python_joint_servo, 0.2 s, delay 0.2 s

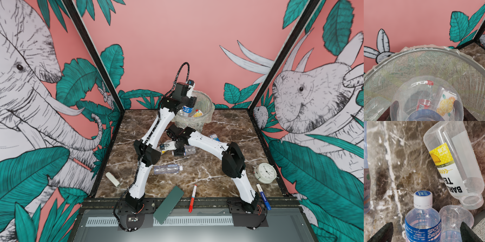R joints 53 127 112 -58 -2 -48, 307 97 91, 15 26 -95, 97 16 20, 75. L joints -34 131 151 -49 -1 1, 536 0 332, 75 -43 -50, -50 -87 0, 61. Camera -101 61 890, 63 -1 -78, -1 -100 0
right.servo_j([0.921, 2.213, 1.960, -1.010, -0.028, -0.845])
right.gripper.move(0.075)
left.servo_j([-0.598, 2.290, 2.635, -0.861, -0.012, 0.011])
left.gripper.move(0.061)

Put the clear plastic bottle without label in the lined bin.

right.servo_j([0.924, 2.236, 1.941, -0.972, -0.028, -0.842])
right.gripper.move(0.058)
left.servo_j([-0.599, 2.272, 2.600, -0.843, -0.012, 0.010])
left.gripper.move(0.056)
